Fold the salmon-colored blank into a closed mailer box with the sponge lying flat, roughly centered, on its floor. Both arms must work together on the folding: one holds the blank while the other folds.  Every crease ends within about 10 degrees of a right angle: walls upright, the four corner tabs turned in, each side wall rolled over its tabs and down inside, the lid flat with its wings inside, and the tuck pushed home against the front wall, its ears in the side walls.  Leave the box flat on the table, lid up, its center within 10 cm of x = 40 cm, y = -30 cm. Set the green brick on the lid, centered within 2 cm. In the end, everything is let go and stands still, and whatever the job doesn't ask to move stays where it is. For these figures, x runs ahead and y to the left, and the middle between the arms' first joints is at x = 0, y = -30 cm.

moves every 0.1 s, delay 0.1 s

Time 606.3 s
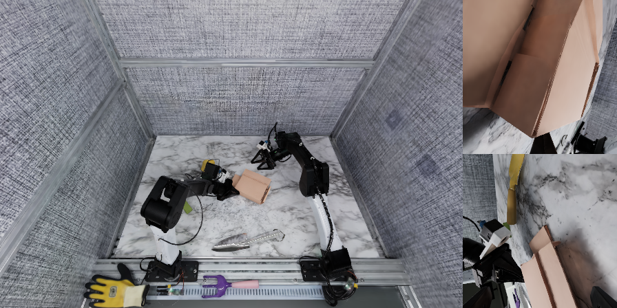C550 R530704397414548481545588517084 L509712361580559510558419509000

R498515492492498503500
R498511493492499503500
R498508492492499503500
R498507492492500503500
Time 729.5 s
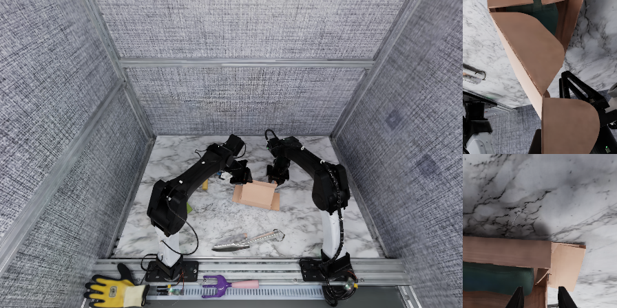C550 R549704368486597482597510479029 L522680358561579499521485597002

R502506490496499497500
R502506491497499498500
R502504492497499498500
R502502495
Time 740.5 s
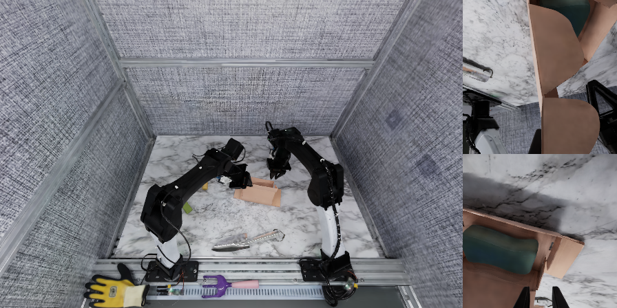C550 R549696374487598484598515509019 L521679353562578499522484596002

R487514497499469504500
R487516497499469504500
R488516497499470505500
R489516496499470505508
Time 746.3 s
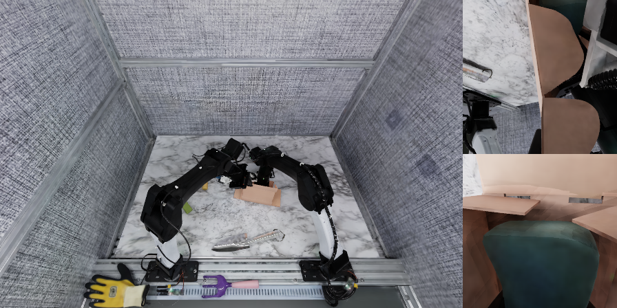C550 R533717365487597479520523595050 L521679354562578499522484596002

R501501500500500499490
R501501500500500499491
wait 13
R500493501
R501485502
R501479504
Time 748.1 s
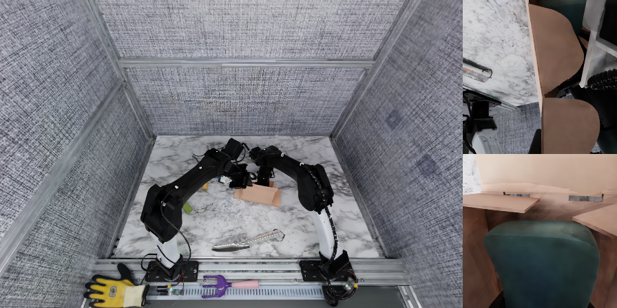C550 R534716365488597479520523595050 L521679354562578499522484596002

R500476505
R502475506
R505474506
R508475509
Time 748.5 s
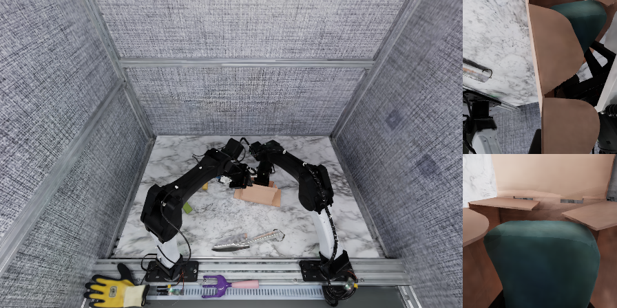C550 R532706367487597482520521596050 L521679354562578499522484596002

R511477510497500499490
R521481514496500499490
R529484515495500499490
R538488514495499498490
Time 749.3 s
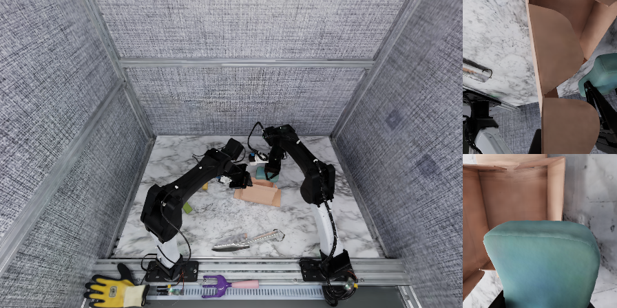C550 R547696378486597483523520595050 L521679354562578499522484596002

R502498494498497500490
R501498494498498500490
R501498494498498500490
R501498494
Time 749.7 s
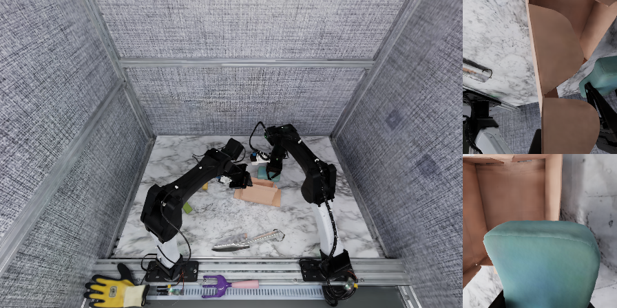C550 R547696378486597482522520595050 L521679354562578499522484596002

R501498494
R501498494
R502498494
R502498495
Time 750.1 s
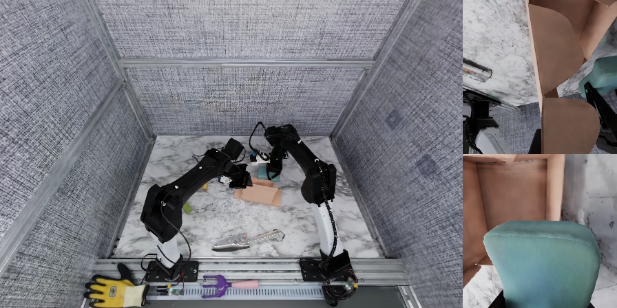C550 R547697378486597482520521596050 L521679354562578499522484596002

R501497495
R501497496
R501497496
R501497496
R501497496
R516498492499504499490
R530499488501507497490
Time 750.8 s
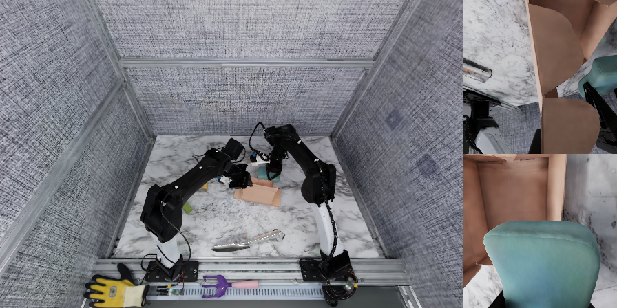C550 R547697376487597480520522595050 L521679354562578499522484596002

R536499490503509497490
R539498504510511498490
R538503516515512498490
R534508520516511498490
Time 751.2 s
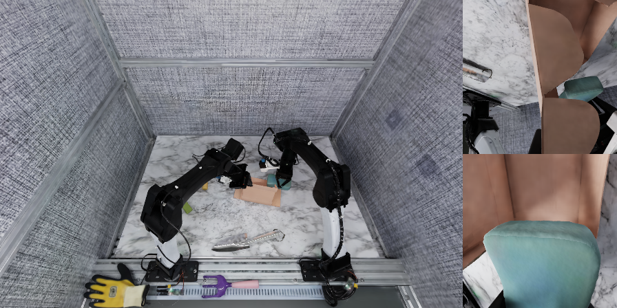C550 R560694364490596473530528591050 L521679354562578499522484596002

R534510521517511497490
R535510521517511497490
R534509520517511497490
R537508519517511496490
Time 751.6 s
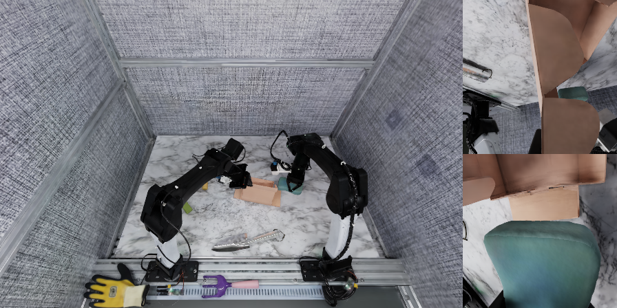C550 R572695360491597477540525588050 L521679354562578499522484596002

R538508518518511496490
R536509518517511495490
R539511518517511495490
R540513519517511494490
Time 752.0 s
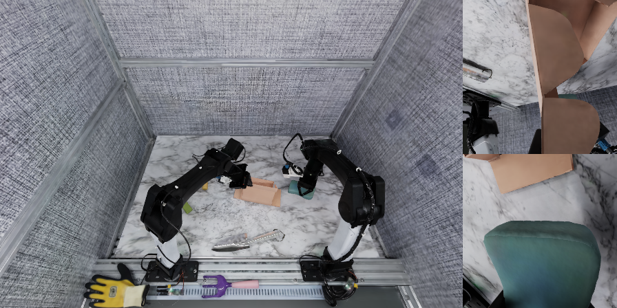C550 R583696355492598482550519585050 L521679354562578499522484596002

R540514519516511494490
R541516521516511494490
R541517523517510493490
R540518523516509493490
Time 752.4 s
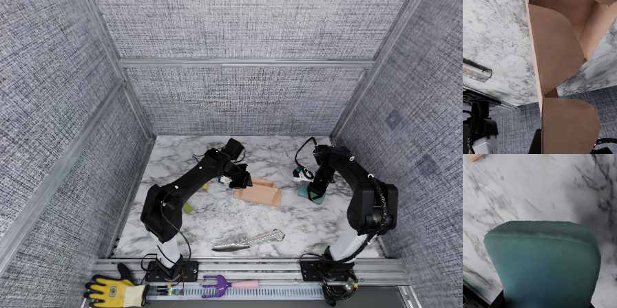C550 R594699350494599486560515578050 L521679354562578499522484596002

R531513526515506494490
R527511528515503494490
R525511527514501495490
R525511524513501495490
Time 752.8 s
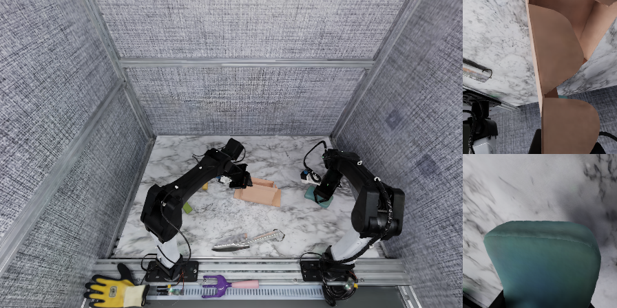C550 R601702349495599489565511575050 L521679354562578499522484596002

R525510524513501495490
R522509525513500495490
R520508526513500495490
R520508526512500495490
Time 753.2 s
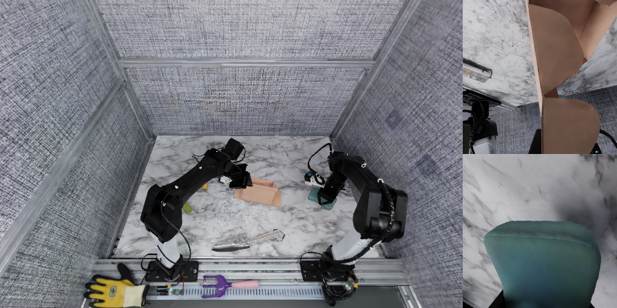C550 R605704348496599490566510575050 L521679354562578499522484596002

R520508525512500495490
R520508524511500495490
R518508524511500495490
R516506525511500495490
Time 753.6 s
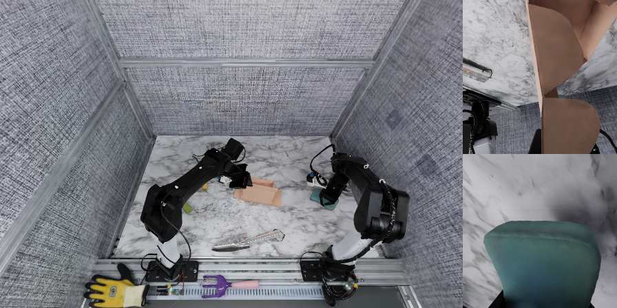C550 R607705348496599491566510574050 L521679354562578499522484596002

R514506525511500495490
R513505525511501495490
R513505525511501495490
R513505525511501495490
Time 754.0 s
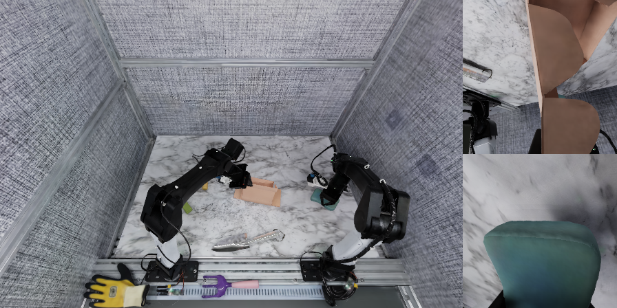C550 R608705348496600492566509575050 L521679354562578499522484596002

R512504524510501496490
R509503522509500497490
R506503518507500498490
R504502514506500498490
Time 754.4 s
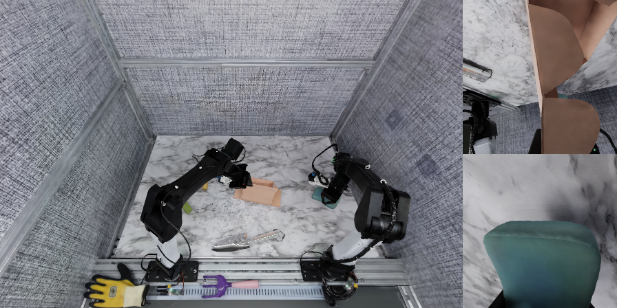C550 R610705351499600497567503575050 L521679354562578499522484596002

R502502510504500499490
R501502506
R500502502
R499502500
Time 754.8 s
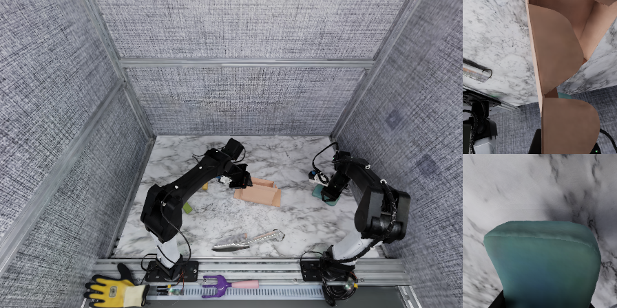C550 R611705354500600501567499575050 L521679354562578499522484596002

R499502499
R499502499
R499502499
R499501499
hold
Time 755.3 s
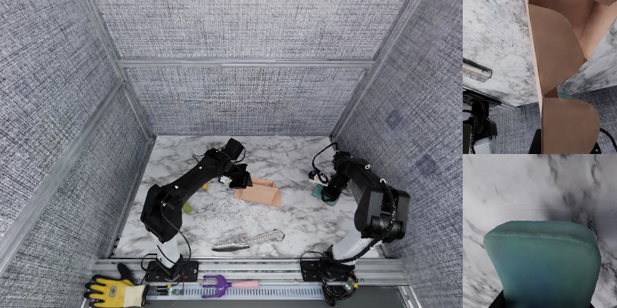C550 R611706354500600500567500575050 L521679354562578499522484596002

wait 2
R499507499
R499515499
R500514499
R500515502
R501512505
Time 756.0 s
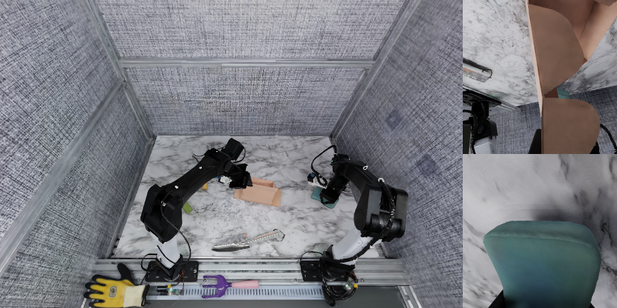C550 R611710352500600498567502575050 L521679354562578499522484596002

R500513505
R500510504
R501508504
R501507504
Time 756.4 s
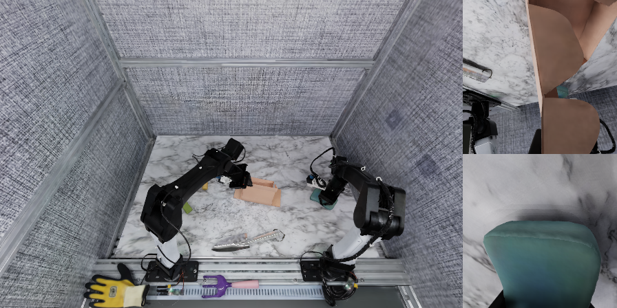C550 R611713353500600499566501575050 L521679354562578499522484596002

R500507503
R500508503
R500509503
R500508503
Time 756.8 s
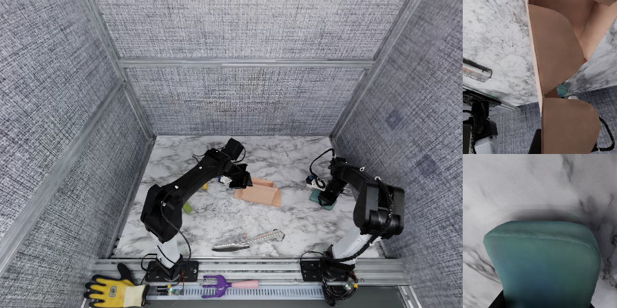C550 R611716353500600499566501575050 L521679354562578499522484596002

R500505503
R500504502
R500504502501500500505
R500504503
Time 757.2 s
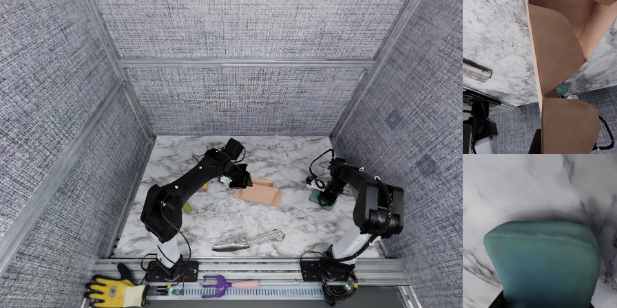C550 R611716353500600499566501575050 L521679354562578499522484596002

R500504503
R500503502
R500503502
R500503502501500500514
R501503502501500500511
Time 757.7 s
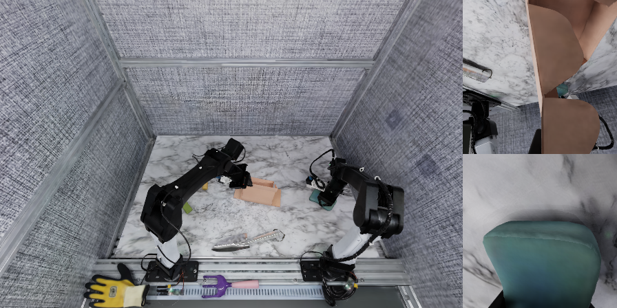C550 R611717353499600499567501574053 L521679354562578499522484596002

R501501502501500500507
R501497502
R500496501
R500496500
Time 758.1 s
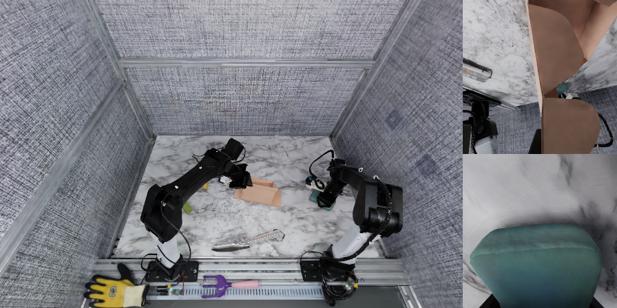C550 R611718353500600500567500575061 L521679354562578499522484596002

R500496500500500500517
R500496500500500500517
R500496500500500500510
R500496501
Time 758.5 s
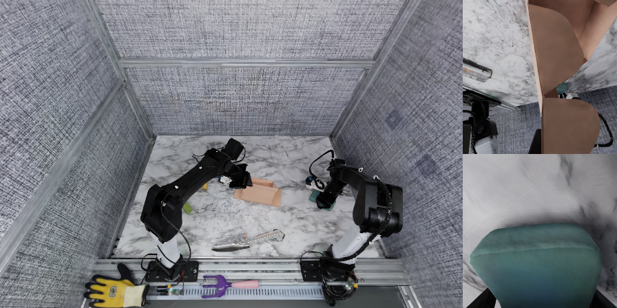C550 R611718353499600500567501575077 L521679354562578499522484596002

R500496502
R500497502
R500498502
hold
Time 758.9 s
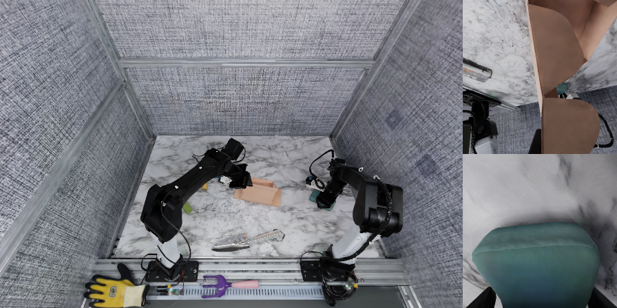C550 R611718353499600500567501575077 L521679354562578499522484596002

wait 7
R501482500
R501466500
R499459501
R496462498
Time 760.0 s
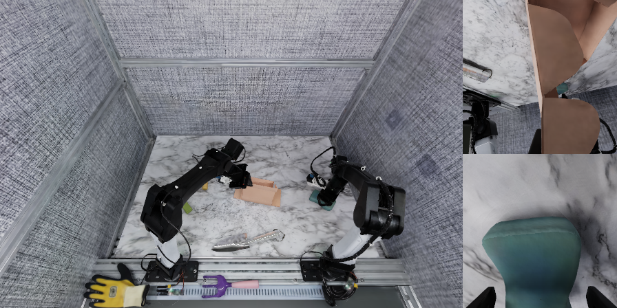C550 R612709356500600503567497574077 L521679354562578499522484596002

R488477495496506502500
R480487495494511504500
R469493501494518505495
R462495507495523506495
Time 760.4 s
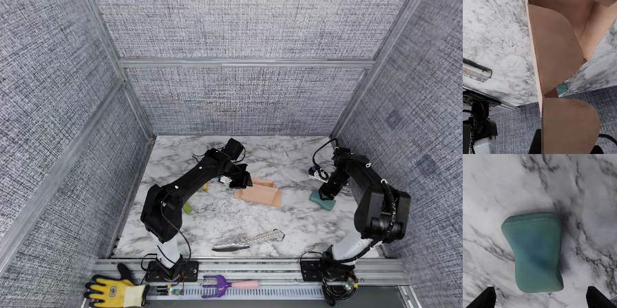C550 R608701357499600503572498570076 L521679354562578499522484596002

R458498510495527507482
R457503511493530508485
R457505511493531509478
R457505512493532509486
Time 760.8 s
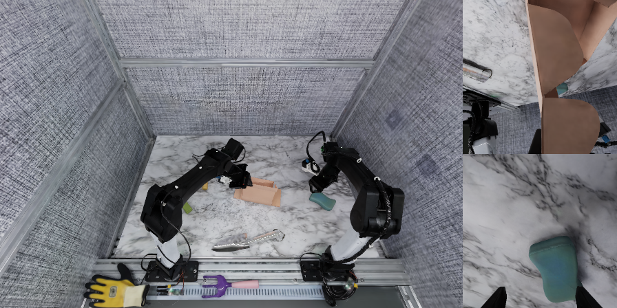C550 R595697361494600503586503551053 L521679354562578499522484596002

R457504513494532509478
R456504514494532508485
R455505513494532508478
R455507512494532508485
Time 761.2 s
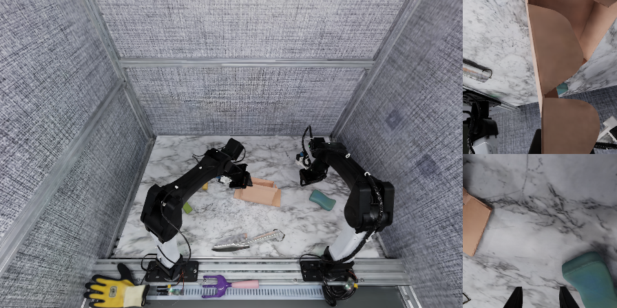C550 R582696366488599504596510526025 L521679354562578499522484596002

R455509510494532508482
R455510511494532508489
R453511512495530508489
R451511514496529507500
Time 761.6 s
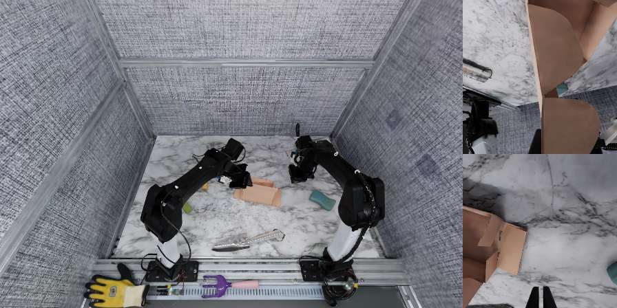C550 R569696368483599503599517498000 L521679354562578499522484596002

R465511512497521505500
R464511513498514504500
R464511513499509502500
R465511513500506502500
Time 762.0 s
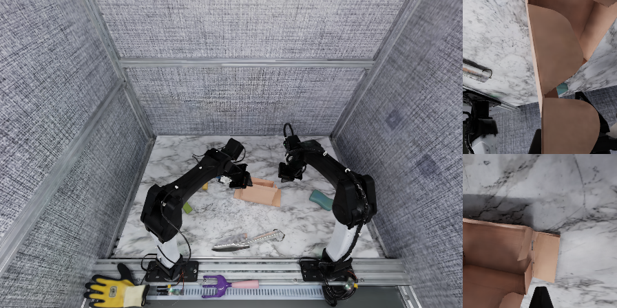C550 R558696370480598505596520482000 L521679354562578499522484596002

R466515509500503501500
R473518508
R478520508
R482521508
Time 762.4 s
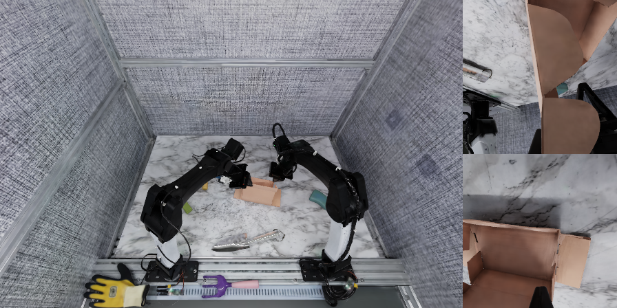C550 R549698370480598504596521481000 L521679354562578499522484596002

R486520507
R489519506
R490521504
R491523502
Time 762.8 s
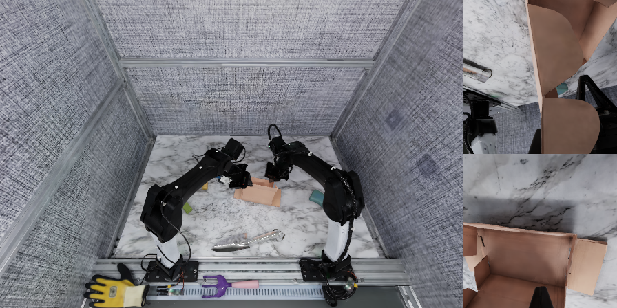C550 R545699372478597506595522480000 L521679354562578499522484596002

R492526500
R493527500
R494524500
R496521501
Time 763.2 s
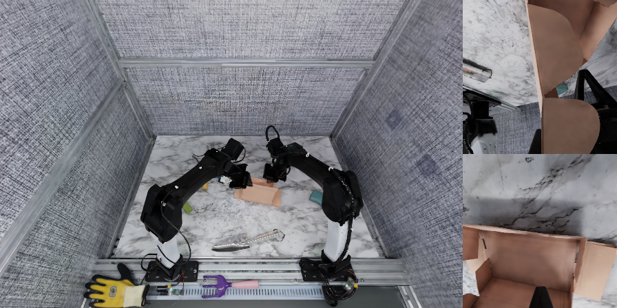C550 R543702371478597506595523480000 L521679354562578499522484596002

R497518501
R498518500
R498518500
R498518500
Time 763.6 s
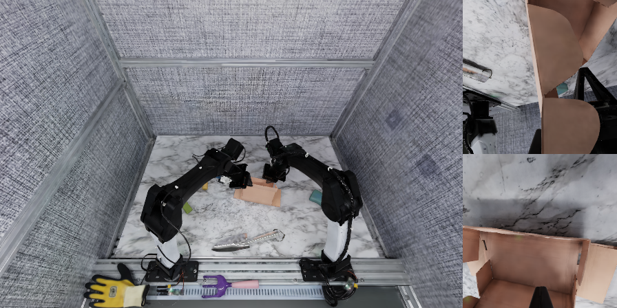C550 R543702372478597507595523480000 L521679354562578499522484596002

R499516500
R500510500
R500503501
hold
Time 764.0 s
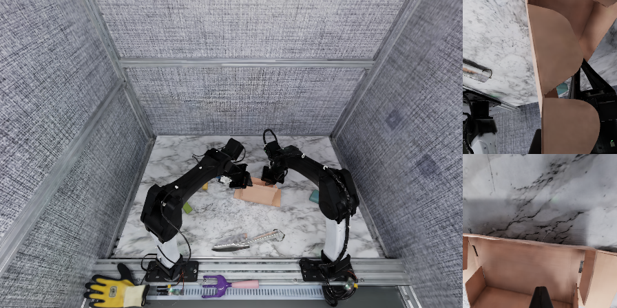C550 R543706371479598505596521479000 L521679354562578499522484596002

hold
hold
hold
hold
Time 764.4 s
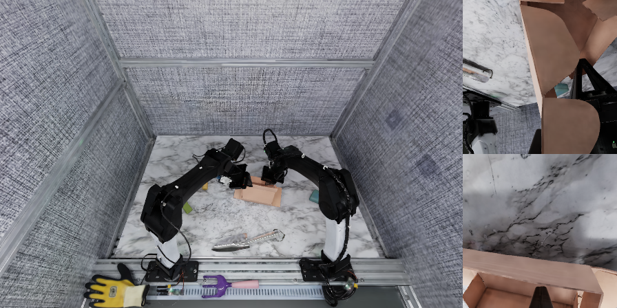C550 R543706372479598505596521480000 L521682353561579497522486597002

L501492502
L503486503504500497499
L504485503504500496499
L504486503504500496499
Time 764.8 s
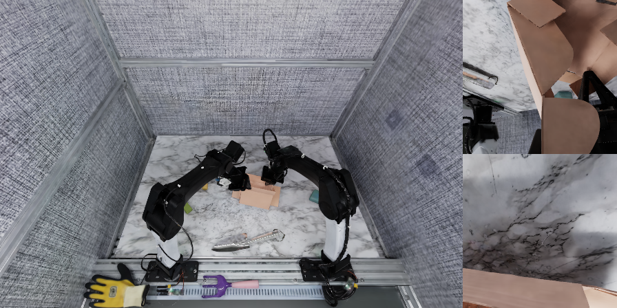C550 R543706371479598505596521480000 L520684352559581496522489597002

L504486504504500496499
L504486504504500496499
L504486503504500496499
L504487503504500496499
L504489503503500496499
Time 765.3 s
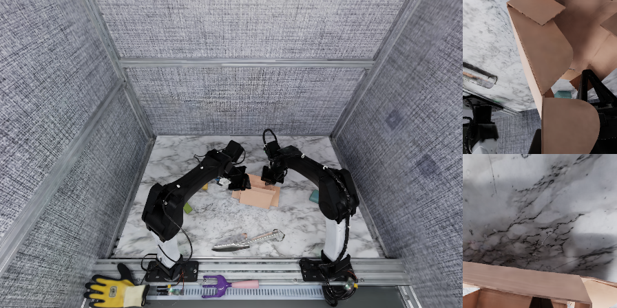C550 R543706371479598505596521480000 L520682353560580498522486597002

L504493503502500497499
L503498501
L503500500
L502500500
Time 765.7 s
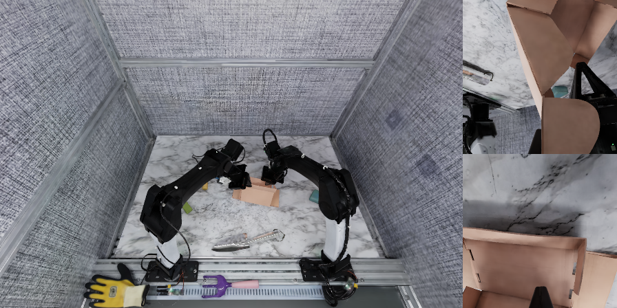C550 R543707371479598505596521480000 L520680354561579500521484596002

hold
hold
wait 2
L501500499
L500499499
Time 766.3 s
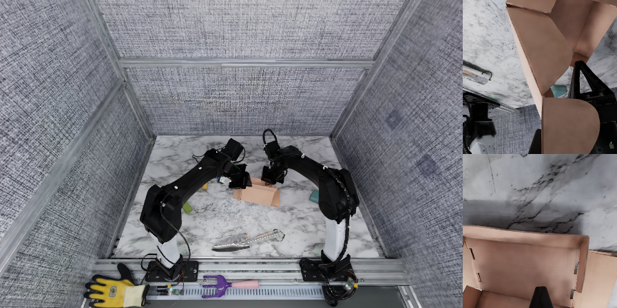C550 R543707371480598505596521480000 L521680354562579500521484596002

hold
hold
hold
hold
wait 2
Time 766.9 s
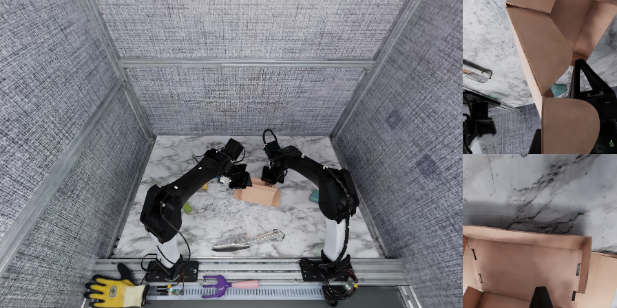C550 R543707371480598505596521480000 L521679354562578500521483596002

hold
hold
hold
hold
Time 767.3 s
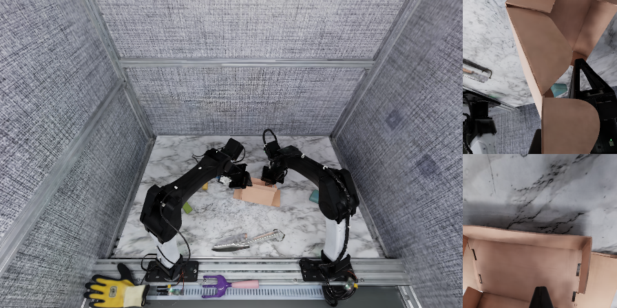C550 R543707371480598505596521480000 L521679353562579500521484596002

hold
hold
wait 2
R496506496499499495500
R493512491498499490500
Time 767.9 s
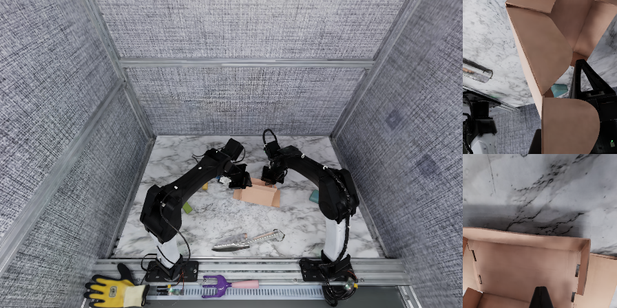C550 R543707371480598505596520479000 L521679353562579499521484596002

R491517489497499489500
R491522489497499490500
R497523493497500493500
R501521496498501495500
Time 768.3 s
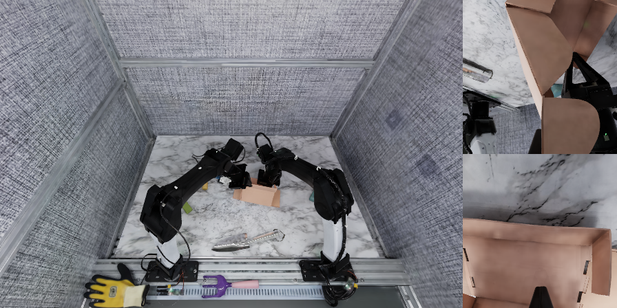C550 R539710368488599503598512482000 L521679353562579499521484596002

R502522497499501497500
R501524496
R500526496 L500501500
R499524497 L500502500
